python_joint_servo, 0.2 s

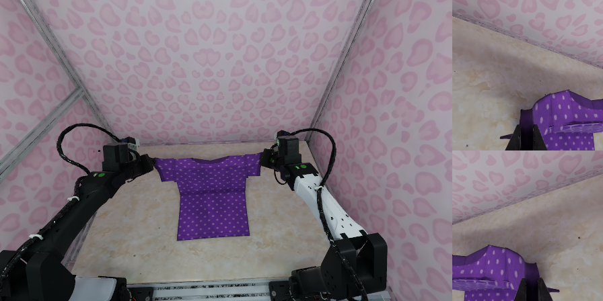R joints 7 83 70 -23 -9 25, 434 -229 241, 78 24 -58, -4 -90 -43, 11. L joints -6 83 69 -24 10 -25, 428 231 238, 76 -26 -60, 3 -90 43, 11. Camera -67 -64 832, 67 -1 -74, -3 -100 -2
right.servo_j([0.118, 1.449, 1.229, -0.397, -0.149, 0.440])
right.gripper.move(0.011)
left.servo_j([-0.098, 1.444, 1.212, -0.411, 0.179, -0.431])
left.gripper.move(0.011)

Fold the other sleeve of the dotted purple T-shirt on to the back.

right.servo_j([0.111, 1.586, 1.287, -0.341, -0.142, 0.417])
right.gripper.move(0.000)
left.servo_j([-0.100, 1.588, 1.271, -0.330, 0.159, -0.423])
left.gripper.move(0.000)
